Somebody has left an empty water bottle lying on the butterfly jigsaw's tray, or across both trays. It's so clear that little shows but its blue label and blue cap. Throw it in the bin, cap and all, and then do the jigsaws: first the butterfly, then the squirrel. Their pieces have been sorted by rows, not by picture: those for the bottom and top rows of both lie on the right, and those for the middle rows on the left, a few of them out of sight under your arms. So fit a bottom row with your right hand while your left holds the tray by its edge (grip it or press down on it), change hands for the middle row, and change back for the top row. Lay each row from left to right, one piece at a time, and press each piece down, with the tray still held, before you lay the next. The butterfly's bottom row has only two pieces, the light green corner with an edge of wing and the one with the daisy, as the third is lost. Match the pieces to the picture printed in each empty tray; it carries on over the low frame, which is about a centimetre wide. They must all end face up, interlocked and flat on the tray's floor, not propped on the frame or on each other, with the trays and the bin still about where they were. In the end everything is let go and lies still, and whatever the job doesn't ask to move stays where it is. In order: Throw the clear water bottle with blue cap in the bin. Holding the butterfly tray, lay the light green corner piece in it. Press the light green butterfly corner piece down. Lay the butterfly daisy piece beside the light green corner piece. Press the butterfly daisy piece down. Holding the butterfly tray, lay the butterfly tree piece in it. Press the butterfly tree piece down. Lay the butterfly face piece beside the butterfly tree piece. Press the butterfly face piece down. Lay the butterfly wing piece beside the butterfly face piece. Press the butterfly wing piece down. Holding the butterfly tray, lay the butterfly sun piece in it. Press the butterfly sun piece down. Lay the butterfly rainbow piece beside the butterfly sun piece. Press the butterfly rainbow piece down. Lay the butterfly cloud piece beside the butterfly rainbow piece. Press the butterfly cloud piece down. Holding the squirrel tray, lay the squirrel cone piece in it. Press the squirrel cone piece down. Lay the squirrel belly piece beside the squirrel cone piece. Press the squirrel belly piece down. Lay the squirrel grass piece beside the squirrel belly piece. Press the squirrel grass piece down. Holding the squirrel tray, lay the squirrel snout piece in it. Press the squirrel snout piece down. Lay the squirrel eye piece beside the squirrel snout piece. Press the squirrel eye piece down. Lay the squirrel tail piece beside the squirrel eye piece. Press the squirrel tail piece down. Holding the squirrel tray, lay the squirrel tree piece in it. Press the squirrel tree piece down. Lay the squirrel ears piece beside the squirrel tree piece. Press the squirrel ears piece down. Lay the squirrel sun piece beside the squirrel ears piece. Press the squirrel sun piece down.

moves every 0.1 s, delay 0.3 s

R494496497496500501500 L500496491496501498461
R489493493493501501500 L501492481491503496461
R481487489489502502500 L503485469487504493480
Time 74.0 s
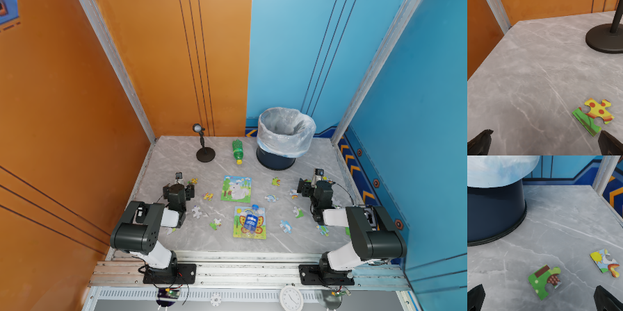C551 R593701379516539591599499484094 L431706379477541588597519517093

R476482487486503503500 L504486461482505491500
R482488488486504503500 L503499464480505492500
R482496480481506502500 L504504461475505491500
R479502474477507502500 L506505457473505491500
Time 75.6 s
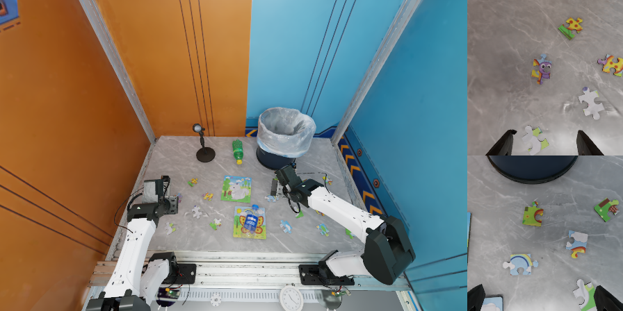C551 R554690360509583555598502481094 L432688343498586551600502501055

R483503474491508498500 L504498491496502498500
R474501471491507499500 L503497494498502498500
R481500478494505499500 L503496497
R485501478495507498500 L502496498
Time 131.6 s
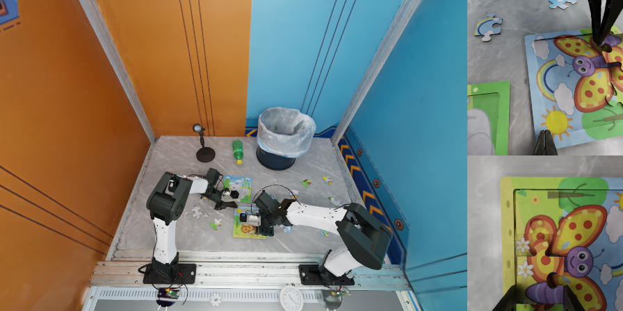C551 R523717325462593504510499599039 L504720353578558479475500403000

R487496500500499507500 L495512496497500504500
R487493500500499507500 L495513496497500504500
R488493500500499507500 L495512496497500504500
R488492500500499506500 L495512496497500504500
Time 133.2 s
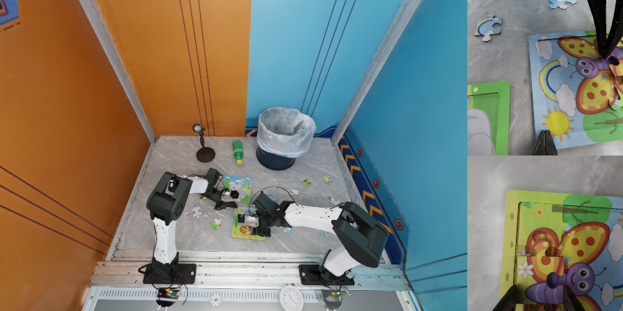C551 R520717325456590504509500600039 L504720353578558479475500403000

R502500501 L495513495497500504500
R502500501 L495513496497500504500
R502500501 L495513496497500504500
R502500501 L495513495497500504500
L495513495497500504500
L495513496497500504500
L495513496497500504500
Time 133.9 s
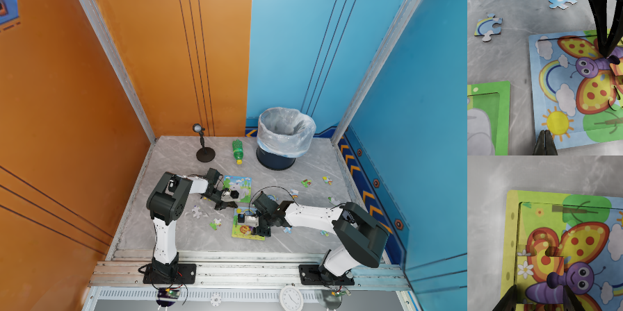C551 R520717325457590504509500600039 L504720353578558479475500403000

L495512496497500504500
L495513495497500504500
R496497500500503501500 L495513496497500504500
R492494500500506501500 L495513496497500504500
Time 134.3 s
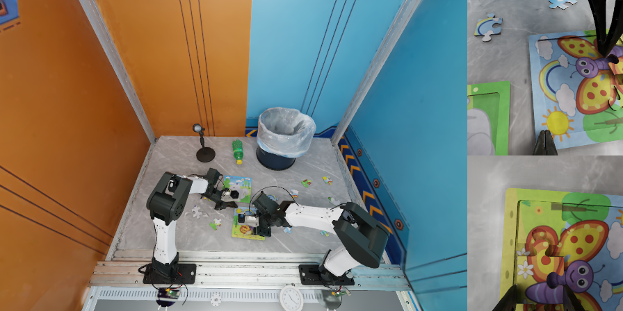C551 R520717325457590504509499600039 L504720353578558479475500403000

R492496499500506501500 L495513495497500504500
R494499499500504501500 L495513496497500504500
R497502499499503501500 L495513496497500504500
R498504499 L495513495497500504500
R498503499 L495513496497500504500
R498504499 L495513496497500504500
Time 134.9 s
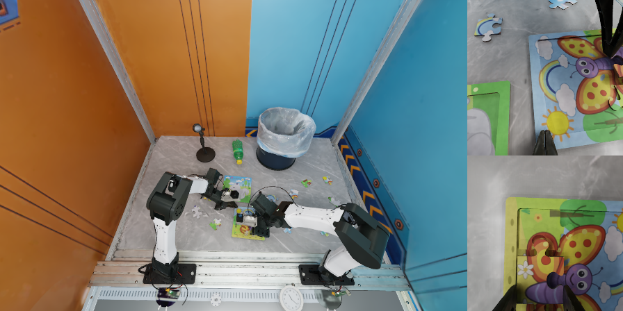C551 R519716325457590506513499599039 L504720353578558479475500403000

R499504499 L495513496497500504500
R499504499 L495513496497500504500
R499504498 L495513495497500504500
R499504498 L495513495497500504500
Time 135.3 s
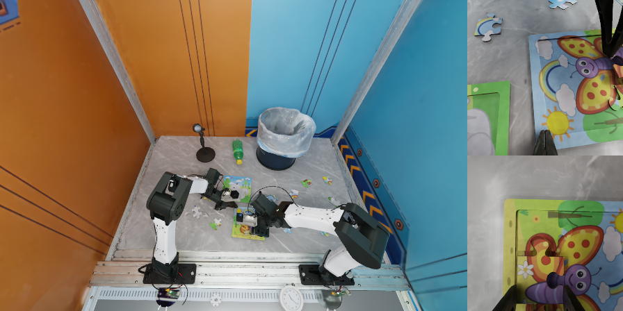C551 R518716325457590507513499599039 L504720353578558479475500403000

R500504498 L495513496497500504500
R501505497 L495513496497500504500
R502505497 L495512496497500504500
R501504498 L495513495497500504500
R500503499 L495513496497500504500
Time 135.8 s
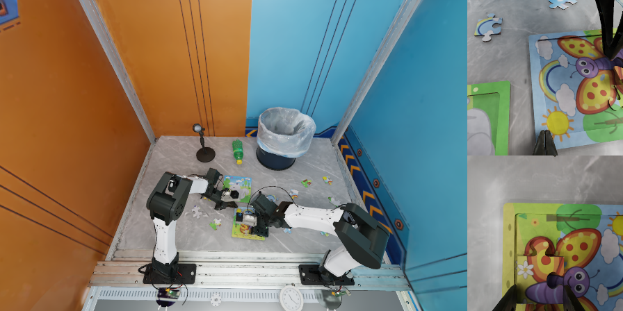C551 R518716325456589507514499599039 L504720353578558479475500403000

R500502499 L495513496497500504500
R500502499 L495513496497500504500
L495512496497500504500
L495513496497500504500
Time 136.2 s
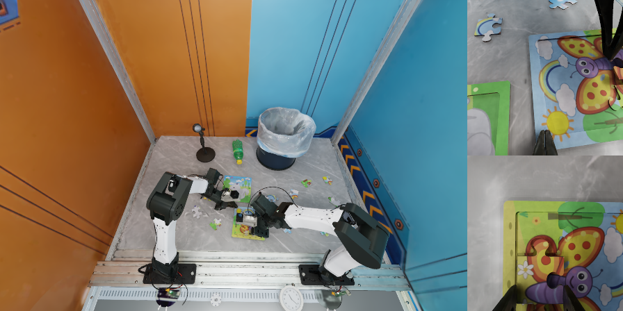C551 R518716325456590507514499599039 L504720353578558479475500403000

L495512495497500504500
R500501499 L495513495497500504500
R500503497 L495513495497500504500
R500504497 L495513496497500504500
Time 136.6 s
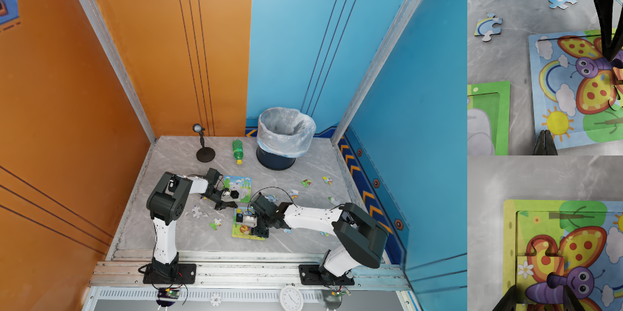C551 R518717325456590507514500599039 L504720353578558479475500403000

R500505498 L495513496497500504500
R500504500 L495513495497500504500
R500502501 L495513495497500504500
R500502501 L495513496497500504500
L495513495497500504500
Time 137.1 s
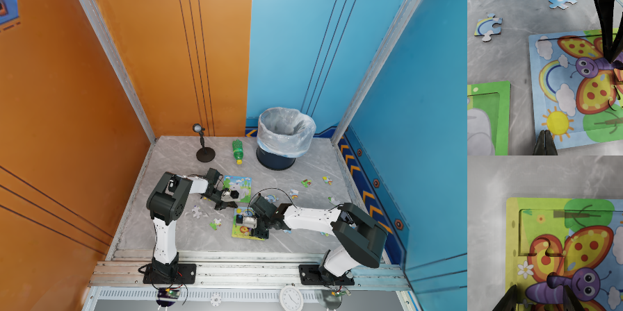C551 R518718324457590506514500599039 L504720353578558479475500403000

L495513496497500504500
L495512496497500504500
L495513496497500504500
L495513495497500504500
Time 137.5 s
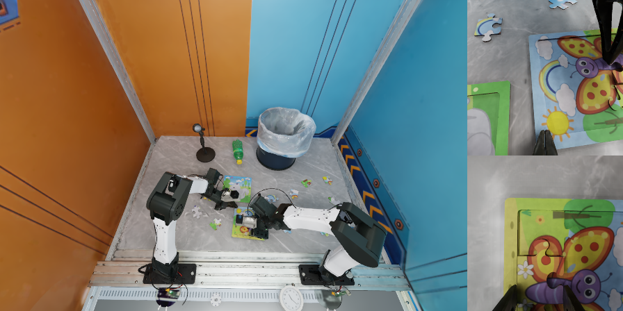C551 R518718324456590506514500599039 L504720353578558479475500403000

L495513495497500504500
L495513496497500504500
L495512496497500504500
L495513495497500504500
L495513496497500504500
L495513496497500504500
L495513496497500504500
L495513495497500504500
L495512496497500504500
L495513496497500504500
L495513496497500504500
R500501500500500500514 L495513496497500504500
R500501500500500500507 L495513496497500504500
L495513496497500504500
L495513495497500504500
L495513496497500504500
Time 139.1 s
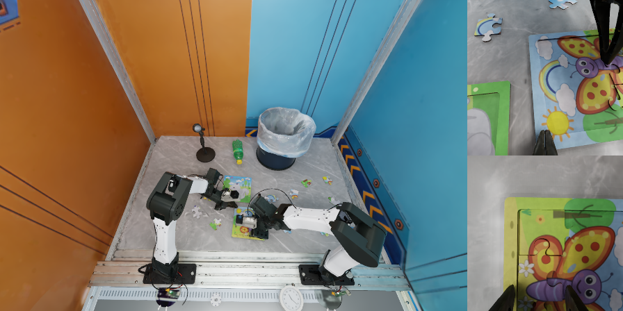C551 R518719324456590506514500599049 L504720353578558479475500403000

L495513495497500504500
L495513496497500504500
R500495500500500497500 L495512496497500504500
R500490500499500495500 L495513496497500504500
R497488500499500490500 L495512496497500504500
R492486499499499486500 L495512496497500504500
R493492496499499482500 L495513495497500504500
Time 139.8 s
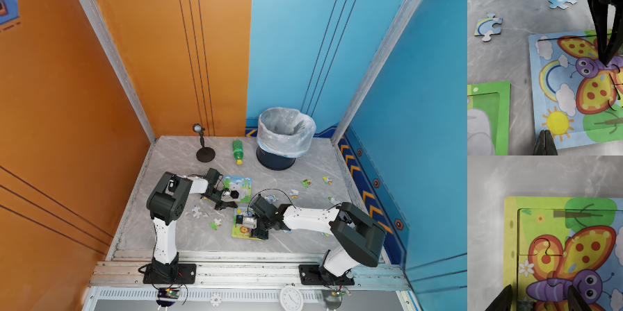C551 R518719324458590506514500599047 L504720353578558479475500403000

R498498494498500479500 L495513496497500504500
R505504495498501483495 L495512496497500504500
R509507497499502488495 L495512495497500504500
R511507498499502493494 L495513496497500504500
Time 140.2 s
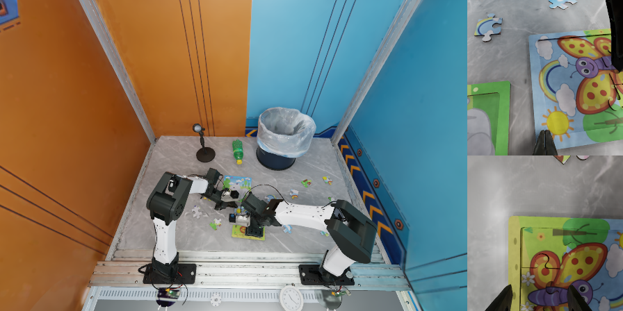C551 R512715324468595505512499599047 L504720353578558479475500403000

R507506499500501495494 L495513496497500504500
R505506499500500497494 L495513496497500504500
R505507499500500497494 L495513496497500504500
R504506499500500498494 L495512496497500504500
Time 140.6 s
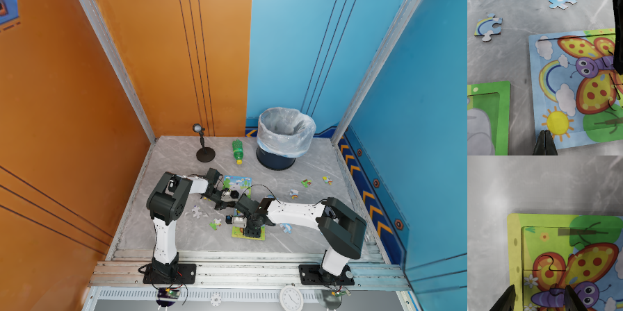C551 R513717324476597504513499599041 L504720353578558479475500403000

R503505499500500498494 L495513495497500504500
R503504499500500498494 L495513496497500504500
R503504499500500498494 L495513495497500504500
R504504499500500498494 L495512496497500504500
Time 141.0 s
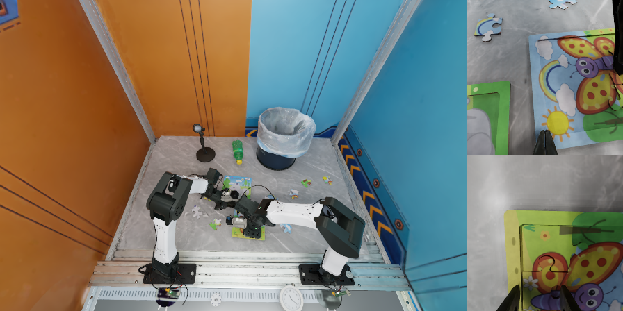C551 R514719323477597503513500599033 L504720353578558479475500403000

R505505498499500497494 L495512496497500504500
R504507498499500496494 L495513496497500504500
R504510497498499495494 L495512495497500504500
R504509498499499495494 L495512496497500504500
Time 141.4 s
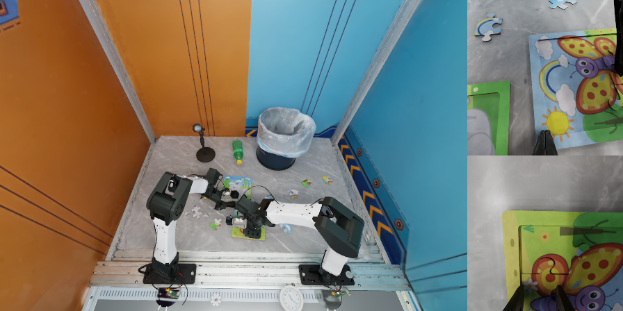C551 R514719324477597503513500599025 L504720353578558479475500403000

R505512498498499494494 L495513496497500504500
R507514497498500494494 L495513496497500504500
R507513496498499494494 L495512496497500504500
R507513495498499495494 L495512495497500504500
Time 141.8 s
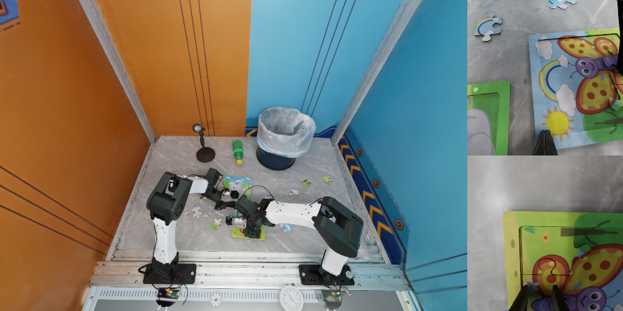C551 R514719324478597503513500599019 L504720353578558479475500403000

R507513495498499495494 L495513496497500504500
R507513495498499495495 L495513496497500504500
R508514494497499495495 L495513495497500504500
R508514494497499495495 L495513495497500504500
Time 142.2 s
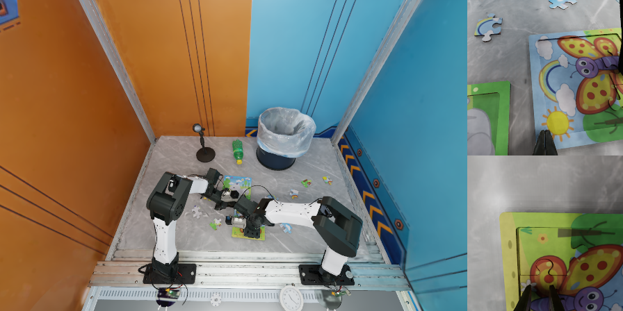C551 R513719324478597504514499599013 L504720353578558479475500403000

R508514494497499494495 L495513495497500504500
R509514494497499494495 L495513495497500504500
R509514493497499494500 L495513496497500504500
R510514493497499494500 L495513496497500504500
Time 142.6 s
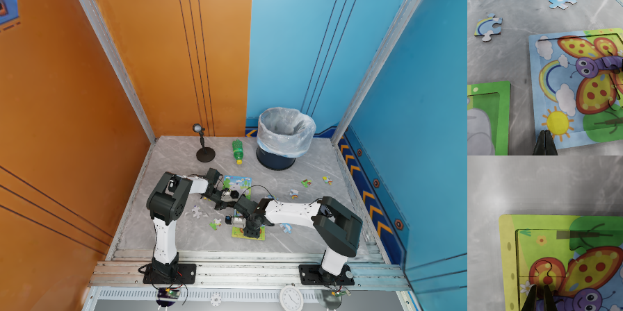C551 R513719324477597504514499599003 L504720353578558479475500403000

R510513493497499494500 L495513496497500504500
R510514493497499494500 L495512496497500504500
R510514494497499494507 L495512495497500504500
R510514493497499494500 L495513495497500504500
R510514493497499494500 L495513496497500504500
R510514493497499494500 L497498498501500502500
R510513493497499494500 L499483500505500499500
R510514493497499494500 L499482500505500498500
R510514494497499494500 L500474500504500498500
R510514493497499494500 L504464499502501495500
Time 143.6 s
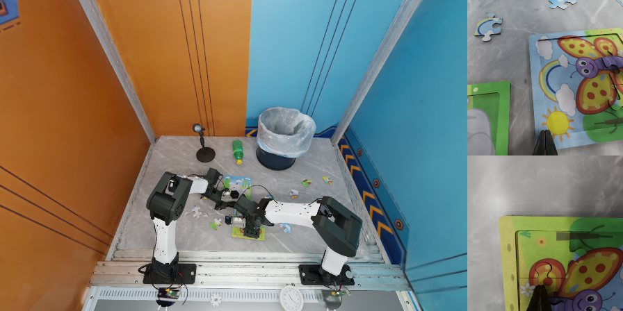C551 R513719324477597504513499599000 L503720353578560480475501403000

R510514493497499494500 L506464499501502493500
R510514493497499494500 L509465501501502491500
R503501498500499498500 L511469503502502489500
R496488503502500503500 L512471504502502489500
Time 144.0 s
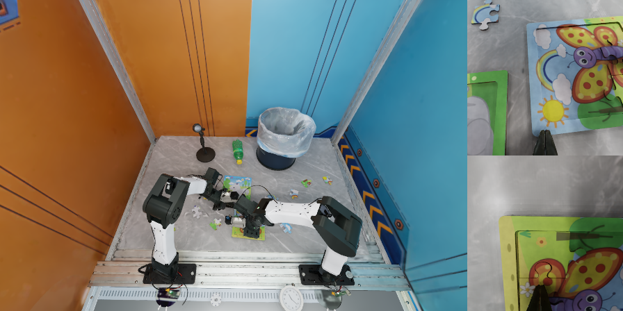C551 R513719324477597504513499599000 L501719353573565482476500403000

R490475507504500507500 L512471505503502488500
R489474507505500507500 L512471505503502488500
R488472507505500508500 L512472504503502489500
R488473507505500508500 L511476502501502489500
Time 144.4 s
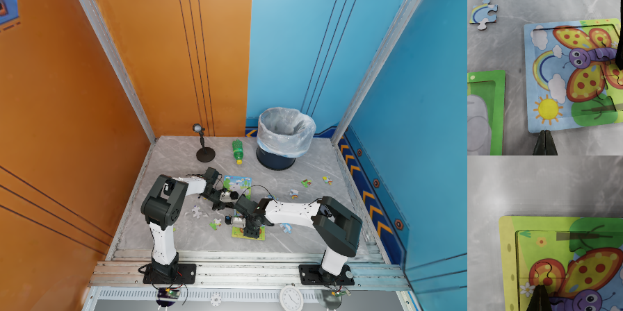C551 R513719324477597504513499599000 L500718352573566482476499403000

R495472511504498509500 L504481502500500493540
R501470514503496512500 L497486502499497498540
R510469520503492517500 L486488507499493504535
R519471523502489520500 L479489511500489509514
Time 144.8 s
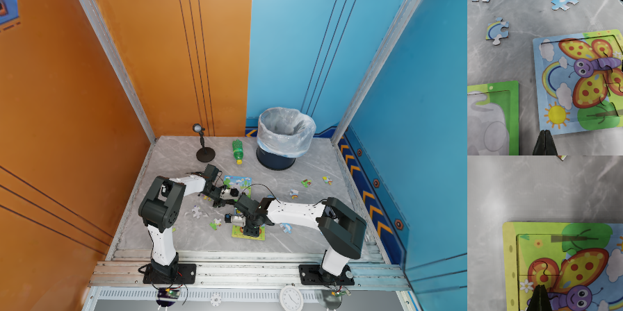C551 R511715325473596507514497599000 L502712354576563484476505403018

R524479523501484522500 L470493516499485514507
R522483523501480525500 L465497518498482518500
R521488522501478527500 L461501520497480519500
R519490521501476529500 L459504520496479520500
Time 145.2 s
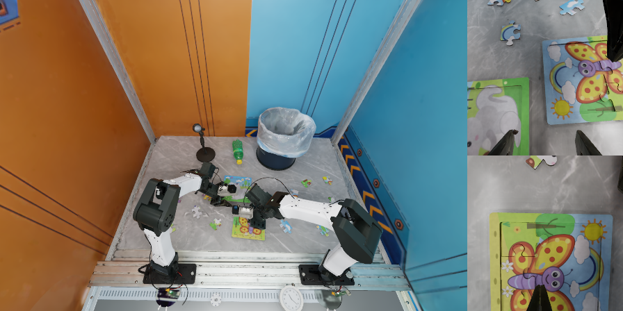C551 R519709334458590507513499599000 L497707358574567492484506401053

R518493520500475529500 L457505520495478519500
R519498518499475529500 L455505522495478519500
R508493509500479523500 L468505515496484514500
R504488505502482521500 L467505515496484512500
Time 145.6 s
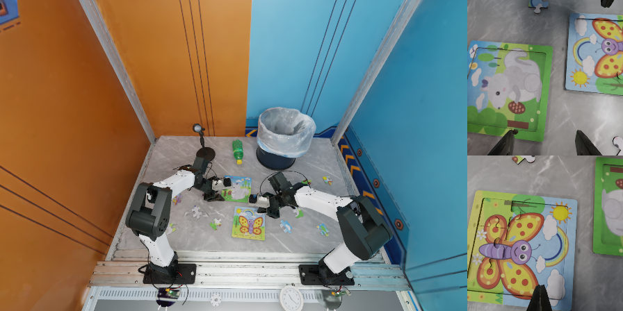C551 R530710344438578498501503600000 L486706365562578505503503400053

R503488502501483520500 L465507515495482512500
R503490501499487516500 L469506514496484510500
R503492498498492511500 L466507517496483509500
R499489491498494508500 L465510518495482508500
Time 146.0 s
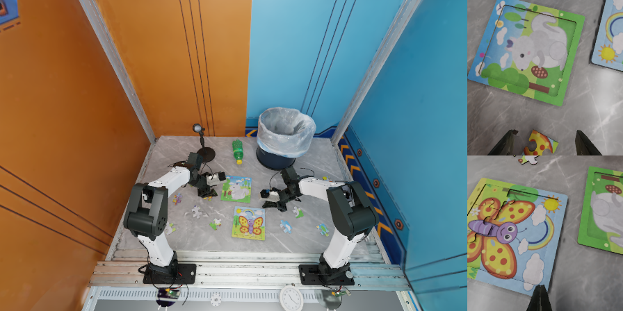C551 R535711349426566488485500599000 L476706370551585512519502402053

R496488491498496506500 L467511516495484507500
R496489493497497505500 L465515518495483505500
R496489494497498504500 L464518517494482504500
R498491495497498503500 L466518516495483503500
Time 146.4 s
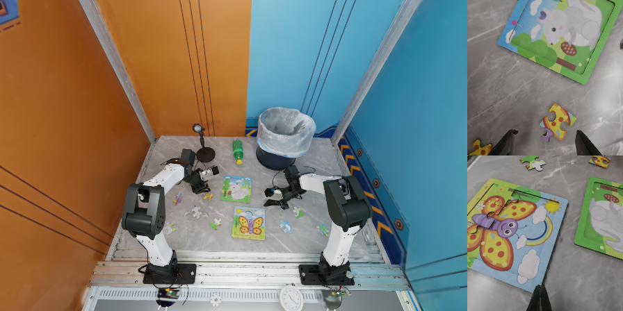C551 R537712351422561485480499598000 L465704377543588520536503407053

R499494496498499502500 L464518519496482502500
R500497497 L465517521497481502500
L467517523498482502500
L470517522499484502500
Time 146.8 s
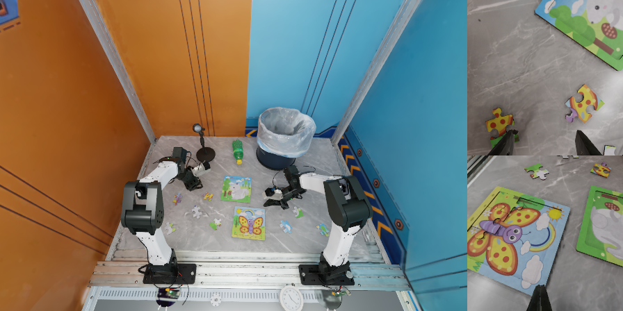C551 R536710350421559483479500598000 L456707381539589522549501413053

L474517519499486501500
L478517517499488501500
L484515513499491501500
R500504501 L491517510500495502500
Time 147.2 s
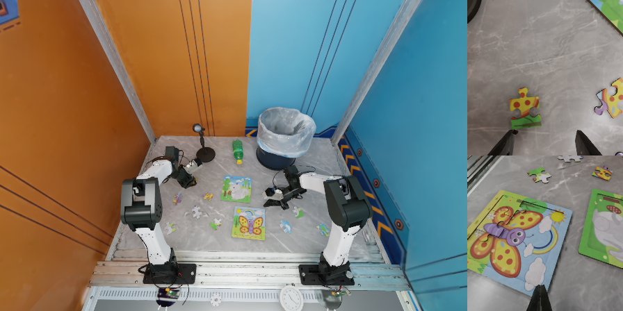C551 R536709349420558482478501598000 L446709386534590527564499423053

R500506501 L495518507500497502500
R500509501 L496521506
R500511501 L497523503499498502500
R500511500 L497523501498498502500
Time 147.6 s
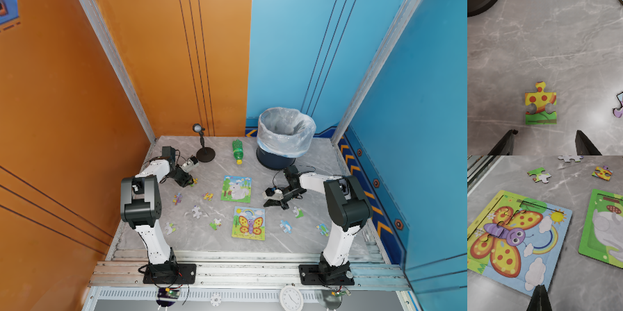C551 R536709349420558482478501598000 L443711389533590530568499427053

R501514499 L497524499497498502500
R501516498 L498526498497498501500
R501516498 L498527497497498501500
R501514499 L498525496497498501500
